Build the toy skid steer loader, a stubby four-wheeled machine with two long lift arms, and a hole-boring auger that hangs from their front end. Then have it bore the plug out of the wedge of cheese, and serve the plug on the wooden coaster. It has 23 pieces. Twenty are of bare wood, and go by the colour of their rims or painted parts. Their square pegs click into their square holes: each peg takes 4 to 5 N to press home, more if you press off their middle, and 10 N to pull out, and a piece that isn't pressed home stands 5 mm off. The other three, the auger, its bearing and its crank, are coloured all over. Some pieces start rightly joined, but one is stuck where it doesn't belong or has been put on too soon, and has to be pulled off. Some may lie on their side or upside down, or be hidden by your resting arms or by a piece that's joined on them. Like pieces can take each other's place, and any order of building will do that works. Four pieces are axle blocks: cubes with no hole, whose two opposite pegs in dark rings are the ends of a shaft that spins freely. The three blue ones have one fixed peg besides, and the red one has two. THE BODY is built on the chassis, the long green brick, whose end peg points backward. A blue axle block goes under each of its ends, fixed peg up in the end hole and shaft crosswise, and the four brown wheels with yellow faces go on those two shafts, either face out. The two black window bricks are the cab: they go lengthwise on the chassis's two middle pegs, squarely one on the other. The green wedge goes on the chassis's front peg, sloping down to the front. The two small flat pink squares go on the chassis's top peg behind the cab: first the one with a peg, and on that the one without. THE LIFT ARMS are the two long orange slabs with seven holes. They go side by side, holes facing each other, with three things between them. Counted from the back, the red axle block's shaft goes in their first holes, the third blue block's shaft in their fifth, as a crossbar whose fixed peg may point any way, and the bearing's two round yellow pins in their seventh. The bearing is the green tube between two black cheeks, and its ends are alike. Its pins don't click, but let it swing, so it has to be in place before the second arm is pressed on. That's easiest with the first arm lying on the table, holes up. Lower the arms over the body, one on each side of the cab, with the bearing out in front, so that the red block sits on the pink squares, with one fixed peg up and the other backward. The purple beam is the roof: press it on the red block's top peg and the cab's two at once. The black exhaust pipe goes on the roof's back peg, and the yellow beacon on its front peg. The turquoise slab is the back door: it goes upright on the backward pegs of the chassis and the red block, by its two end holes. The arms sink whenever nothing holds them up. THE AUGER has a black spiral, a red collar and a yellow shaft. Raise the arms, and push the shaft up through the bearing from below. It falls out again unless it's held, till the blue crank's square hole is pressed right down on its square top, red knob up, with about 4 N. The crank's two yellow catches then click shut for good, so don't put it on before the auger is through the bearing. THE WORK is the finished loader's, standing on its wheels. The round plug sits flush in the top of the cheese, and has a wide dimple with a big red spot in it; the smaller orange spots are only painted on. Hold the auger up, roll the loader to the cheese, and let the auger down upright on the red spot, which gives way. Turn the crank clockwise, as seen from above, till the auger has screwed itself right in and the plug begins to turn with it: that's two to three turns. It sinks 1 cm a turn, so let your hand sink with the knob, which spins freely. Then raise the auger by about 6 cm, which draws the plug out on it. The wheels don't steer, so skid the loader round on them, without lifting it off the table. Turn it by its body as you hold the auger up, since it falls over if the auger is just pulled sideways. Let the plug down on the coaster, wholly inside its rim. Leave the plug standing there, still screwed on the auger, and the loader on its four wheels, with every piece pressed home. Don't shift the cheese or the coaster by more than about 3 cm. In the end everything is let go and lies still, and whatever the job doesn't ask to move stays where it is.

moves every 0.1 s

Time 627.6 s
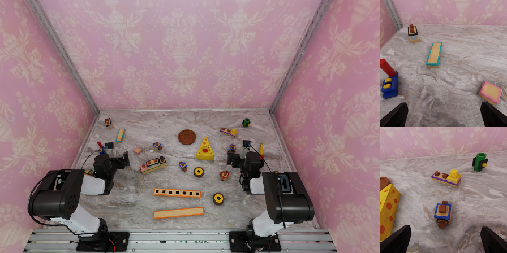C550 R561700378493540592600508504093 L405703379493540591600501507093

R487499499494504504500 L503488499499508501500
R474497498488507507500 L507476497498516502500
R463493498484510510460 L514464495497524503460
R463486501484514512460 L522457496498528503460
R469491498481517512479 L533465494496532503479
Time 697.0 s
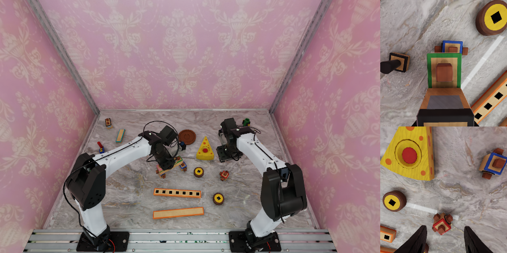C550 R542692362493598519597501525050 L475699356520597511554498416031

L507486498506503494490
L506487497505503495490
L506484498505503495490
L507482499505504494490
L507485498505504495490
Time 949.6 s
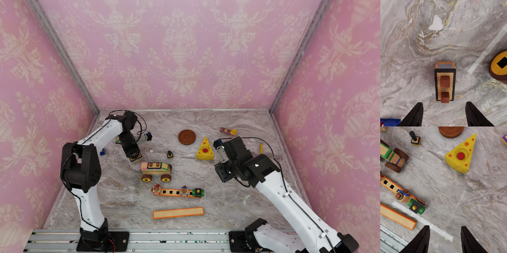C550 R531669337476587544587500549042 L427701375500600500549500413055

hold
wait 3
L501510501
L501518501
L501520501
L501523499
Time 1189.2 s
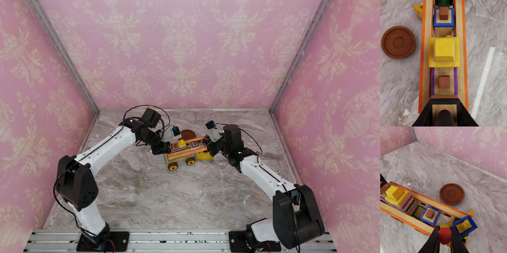C550 R516672377444549566576500565014 L476679367548587515530500405031

R486501512 L496505496
R488501513 L496505496
R490501514 L496505496
R490501515 L496505496
R492501517 L496505496
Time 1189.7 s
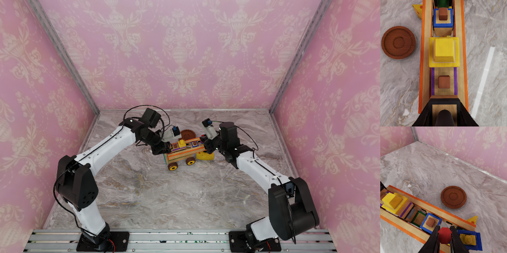C550 R513672380443550565575500566014 L476679367548587515530500405031

R494500518 L496505496
R496500518 L496505496
R498500519499503500490 L496505496
R500501518499503500490 L496505496
R501501518499503500490 L496505496
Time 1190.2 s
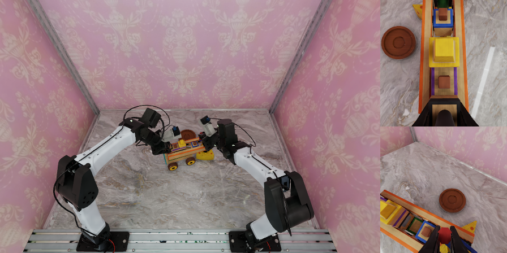C550 R512673384443550565575500566014 L476679367548587515530500405031

R502501516499503500490 L496505496
R502500516499503500490 L496505496
R504500516499504500490 L496505496
R504500516499504500490 L496505496
R504500514499503500490 L496505496
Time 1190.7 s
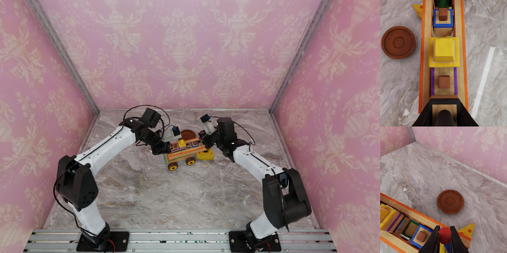C550 R512673386443550565576500566014 L476679367548587515530500405031

R504501512499503500490 L496505496
R503500511499503500490 L496505496
R503501511499503500490 L496505496
R503501511499503500490 L496505496
R503501510499503500490 L496505496
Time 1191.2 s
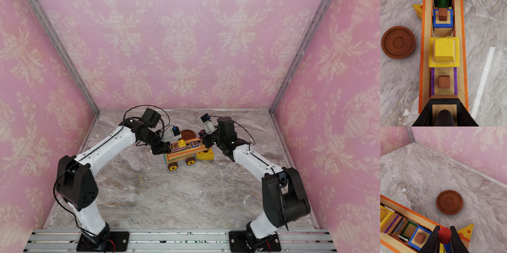C550 R512673387444550566576500565014 L476679367548587515530500405031

R503501508 L496505496
R502501504 L496505496
R501500503 L496505496
R501500502 L496505496
L496505496
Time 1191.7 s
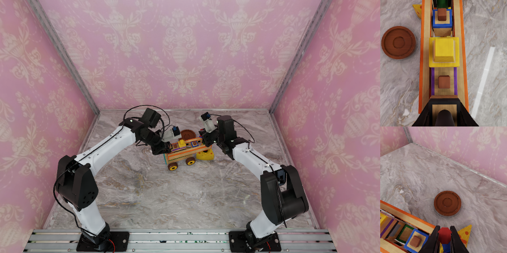C550 R513673389445551566577501564014 L476679367548587515530500405031

L496505496
L496505496
L496505496
L496505496
L496505496
R503500502500501500490 L496505496498502502500
R507500505 L495505496498502502500
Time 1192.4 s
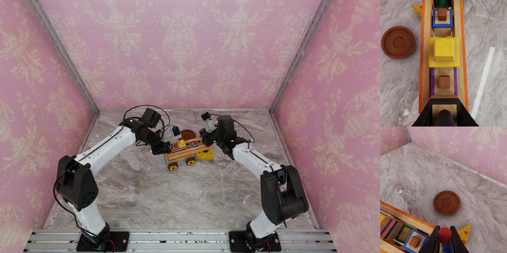C550 R513673389445551567577500563014 L476679367548587515530500405031

R510500506500503500490 L495505496498502502500
R512500507500503500490 L495505496498502502500
R512500505500503500490 L495505496498502502500
R514500504501503500490 L495505496498502502500
R515501502500503500490 L495505496498502502500
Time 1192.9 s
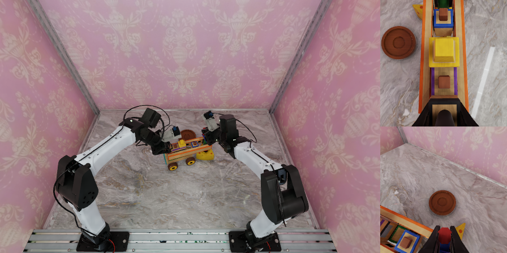C550 R516673391448551568579500561014 L476679367548587515530500405031

R516501501500504500490 L495505496498502502500
R516501498500503500490 L495506496498502502500
R515501495500503500490 L495505496498502502500
R516501493500503500490 L495505496498502502500
R518501490501503499490 L495505496498502502500
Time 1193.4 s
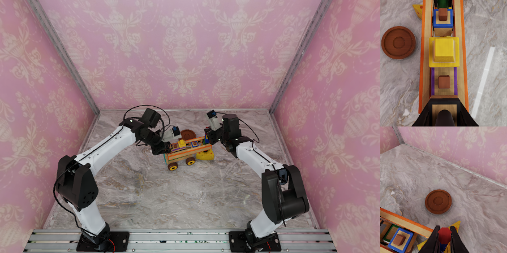C550 R520673392449551569581501559014 L476679367548587515530500405031

R518501487501503499490 L495505496498502502500
R517501486501503499490 L495505496498502502500
R514501484 L495505496498502502500
R512501483 L495505496498502502500
R510501481 L495505496498502502500
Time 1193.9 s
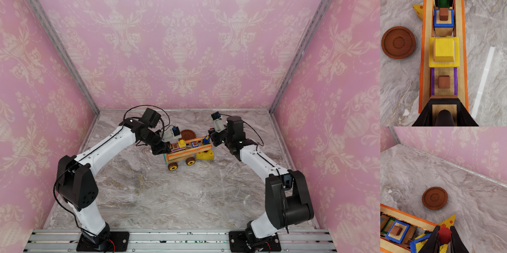C550 R524673389452550572583500556014 L476679367548587515530500405031

R508502480 L495505496498502502500
R505503478 L495505496498502502500
R502503478 L495505496498502502500
R500504481 L495506496498502502500
R498504481499497500490 L495505496
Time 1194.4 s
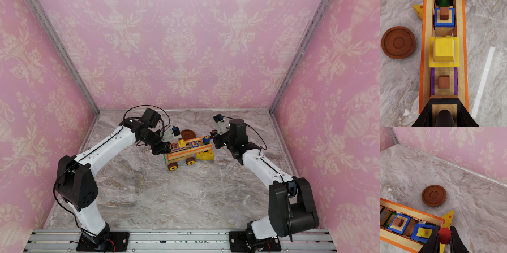C550 R526672386453550573584499554014 L476679367548587515530500405031

R497505480498496500490 L496505496
R497505480498496500490 L496505496
R496506479498496500490 L496505496
R494506478498495501490 L496505496
R493507478498495501490 L496505496
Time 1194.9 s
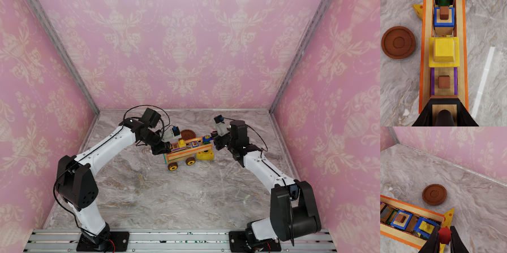C550 R527671384453550573584499554014 L476679367548587515530500405031

R493507480498495501490 L496505496
R493506483498495500490 L496505496498502501500
R493506484498495500490 L496505496
R493507484498495500490 L496505496
R493506484498495501490 L496505496
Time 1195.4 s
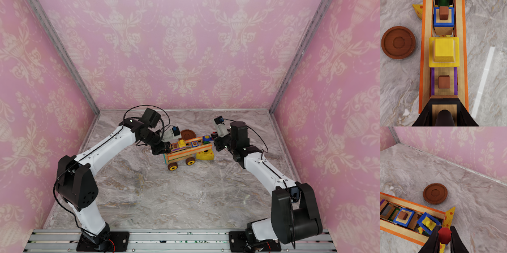C550 R527672382453550573584498555014 L476679367548587515530500405031

R493506486498496501490 L496505496
R494505490498496501490 L496505496
R496504495498497500490 L496505496
R497503497 L496505496
R498503498 L496505496
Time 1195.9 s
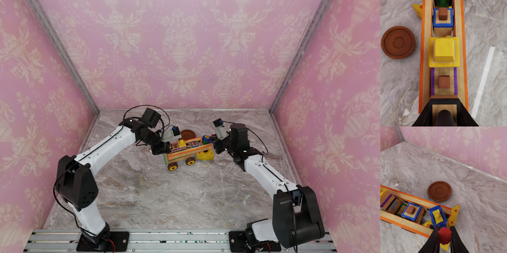C550 R525672380451550571582499557014 L475679367548587515530500405031

R499502499 L496505496
R499502499 L496505496
R499502499 L496505496
L496505496
L496505496
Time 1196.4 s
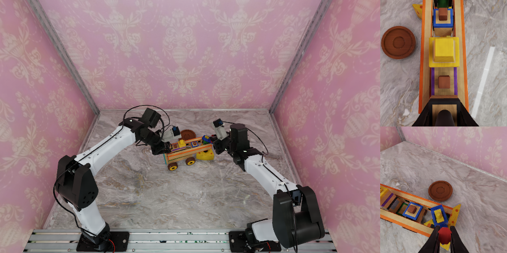C550 R525673380450550571582500558014 L475679367548587515530500405031

L496505496
L496505496
L496505496
L496505496
L496505496
L496505496
L496505496
R499500500 L497506496498502502500
R498500498 L497506496498502502500
R499496498 L497506496498502502500
R500492499 L497506496498502502500
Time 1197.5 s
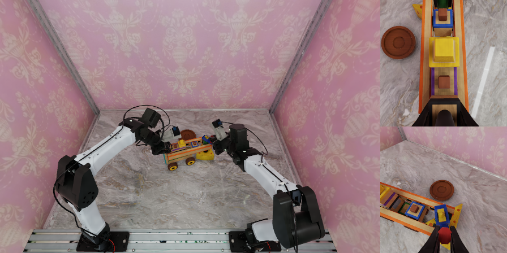C550 R524673379450551570581500559014 L475679367548587515530500405031

R501486500 L497506496498502502500
R501481500 L497506496498502502500
R501475500 L497506496498501502500
R502469502 L498506496498502502500
R502463503504501501490 L499506496498502502500
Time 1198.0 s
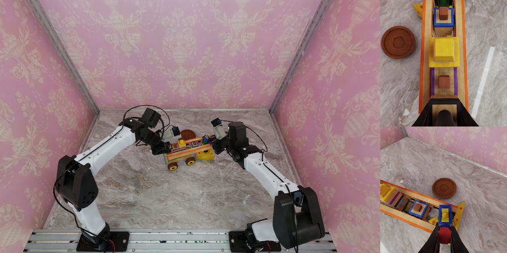C550 R523671378449555567580502560014 L475679367548587515530500405031

R504460503505501502490 L499506497498502502500
R504463504506502502490 L500506497498501502500
R504463504507502502490 L500505497498501501500
R503464504507502502490 L500505497
R503463505508502502490 L499506497
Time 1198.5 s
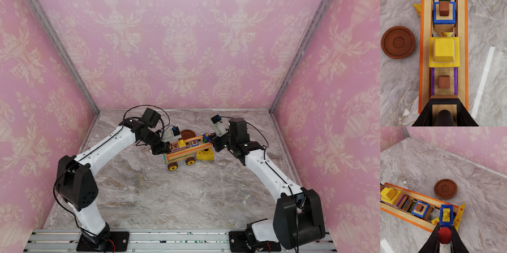C550 R523667377449556565580503560014 L475679367548587515530500405031

R503463505508502502490 L500506497498501502500
R503468505508502502490 L500506497498501502500
R503469505507502502490 L500505497
R502469505507502502490 L499505498
R502467505508502502490 L499506498
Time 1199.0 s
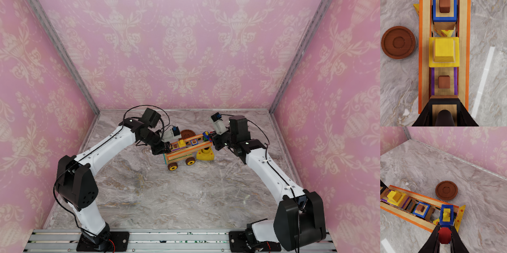C550 R523663377449556565580503561014 L475679367548587515530500405031

R502469506508502502490 L499505498
R503472506508502502490 L499505498
R503473506508502502490 L499505498
R504473506508502502490 L499506498
R504473506508502502490 L499506498
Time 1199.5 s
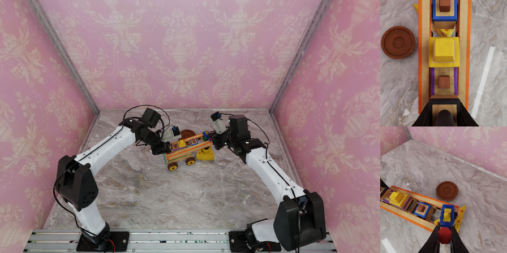C550 R522662377448556565579503561014 L475679367548587515530500405031

R504474506508502502490 L499506498
R504476506508502502490 L499505498
R503481506507502501490 L499505498
R502487506505502501490 L499506498
R501492506504502501490 L499505498
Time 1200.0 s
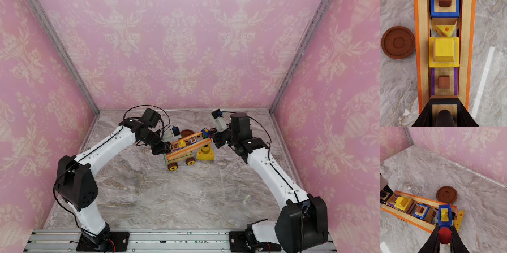C550 R522657377447553567579501561014 L475679367548587515530500405031

R502495506503502500490 L499505498
R501496505 L499505498
R502497504 L499505498
R502498504 L499505498
R501499503 L498506498
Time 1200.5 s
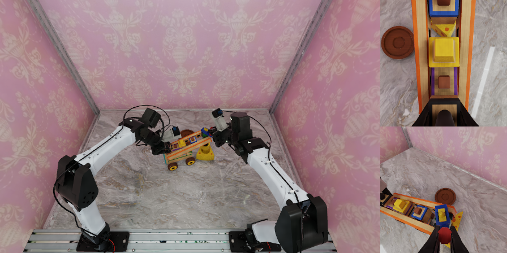C550 R522656378448551569580500560014 L475679367548587515530500405031

L498505498
L499505498
L499505498
L499505498
L499505498
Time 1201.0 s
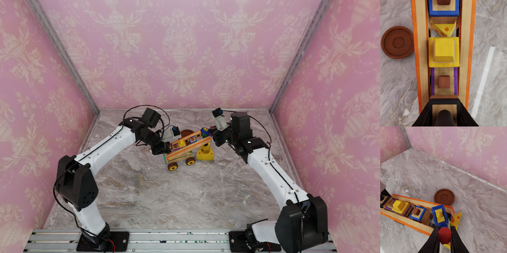C550 R523656378449551569580500560014 L475679367548587515530500405031

L499506497
L499505498
R496502510 L497506497497494502500
R491503519 L496506496497487502500
R488503527499499500490 L495506495497481502500
R486507530 L493507495497478502500
R485507528 L494506495497478502500
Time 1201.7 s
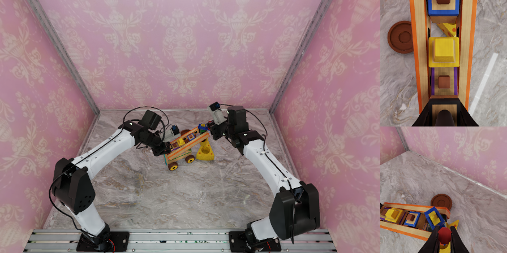C550 R520655387449550570581499559014 L475679367545586522544500410031

R484506527 L495506495497478502500
R484506526 L497507495497478502500
R483508526 L497507495497477502500
R482509525498498501490 L497507495496477502500
R480510524497498501490 L496507494496478502500
